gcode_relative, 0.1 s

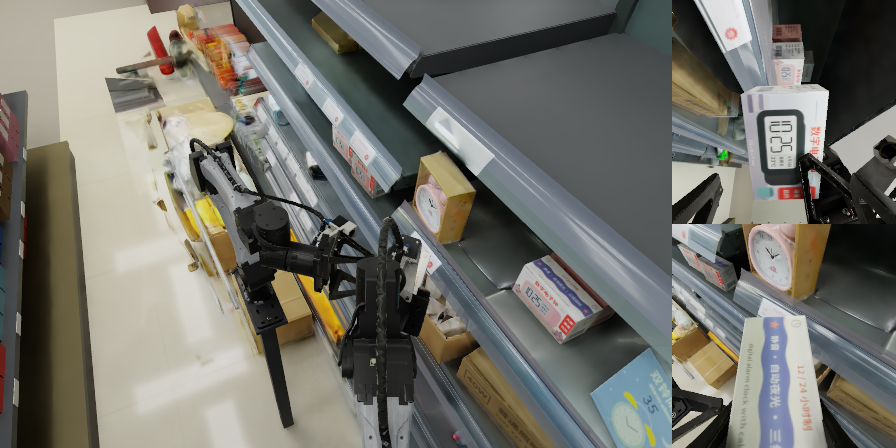R 194 -35 206, 66 57 -49, 66 -75 2, 52. L 155 32 183, 77 -64 -2, 0 -2 100, 92. Camera -91 -382 823, 28 62 -73, 91 -41 0

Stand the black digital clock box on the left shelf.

T1 G91 G1 X-2.7 Y1.8 Z-0.4 A0.2 B0.0 C0.6 S36.4
T2 G91 G1 X0.0 Y0.0 Z0.0 A0.0 B0.0 C0.0 S93.2
